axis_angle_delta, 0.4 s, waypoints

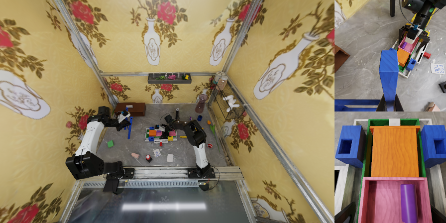R 326 13 25, -3 65 -76, 100 2 -2, 93. L 293 245 253, 38 -63 -67, -85 -52 0, 10. Camera -134 -53 893, 65 0 -76, 0 -100 -1

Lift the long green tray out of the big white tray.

right position: 0.3 0.3 0.1; rotation: 0.64 -0.76 -0.06 1.2; gripper: 9.3
left position: 0.0 0.0 0.0; gripper: 0.0
